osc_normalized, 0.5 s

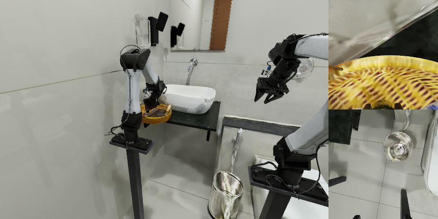R 228 -231 225, 37 22 -90, 17 -97 -17, 39. L 350 410 39, 29 55 -78, 84 -53 -6, 23. Camera -502 -73 429, 86 36 -38, 39 -92 0

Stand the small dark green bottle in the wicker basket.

[0.000, 0.000, 0.000, 0.000, 0.000, 0.000, 0.16, -0.001, 0.000, -0.011, -0.003, 0.004, 0.001, 0.55]
